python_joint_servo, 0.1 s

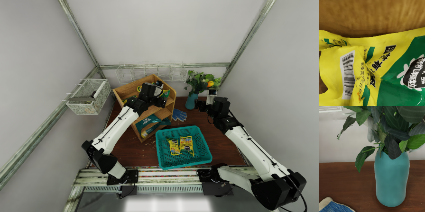R joints 13 70 64 -13 8 8, 405 -245 310, 94 5 -34, 2 -100 -9, 89. L joints -35 95 103 -40 -1 0, 413 50 339, 72 -44 -54, -52 -85 -1, 87. Camera -40 57 789, 65 0 -76, -1 -100 -1
right.servo_j([0.223, 1.223, 1.111, -0.233, 0.141, 0.144])
right.gripper.move(0.089)
left.servo_j([-0.619, 1.656, 1.797, -0.702, -0.020, 0.007])
left.gripper.move(0.087)

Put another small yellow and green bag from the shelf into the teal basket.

left.servo_j([-0.620, 1.669, 1.806, -0.684, 0.014, 0.014])
left.gripper.move(0.088)
